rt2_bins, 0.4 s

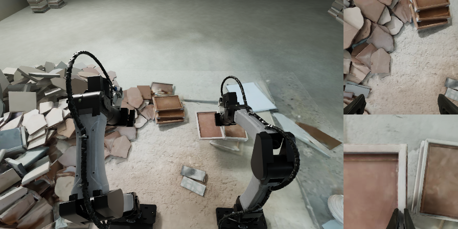R 435 -190 119, 46 3 -89, 8 -100 1, 8. L 276 268 318, 46 -3 -89, -1 -100 3, 93. Camera -101 43 824, 64 4 -77, 4 -100 -2

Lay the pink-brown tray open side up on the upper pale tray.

0 138 93 130 129 128 120 255 128 128 128 128 128 128 0
